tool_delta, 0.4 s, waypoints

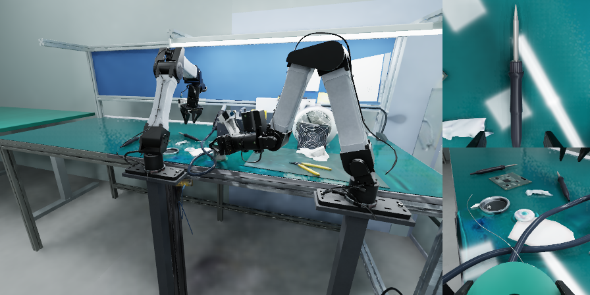R -12 235 767, -72 25 65, 67 1 74, 66. L -167 218 1117, -19 96 19, 75 2 66, 49. Camera 314, 0 31 95, 100 0 0

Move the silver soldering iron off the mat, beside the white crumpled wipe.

R492584457490499503459 L499500502500500500501
